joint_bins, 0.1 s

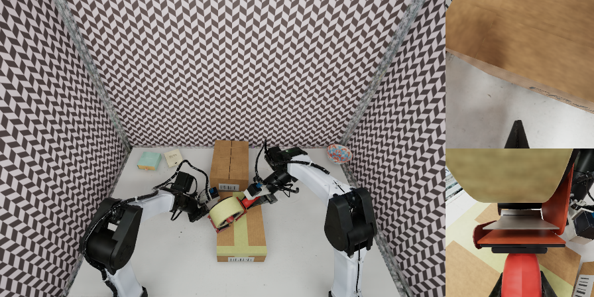R joints 21 116 100 -77 -53 -109, 303 -41 173, -32 73 -60, 83 53 19, 27. L joints -18 102 57 -20 27 45, 340 113 43, 20 -55 -81, -93 -36 1, 0. Camera -91 28 856, 70 3 -72, 2 -100 -1

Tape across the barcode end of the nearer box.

128 128 128 127 128 128 0 128 129 129 128 129 129 2
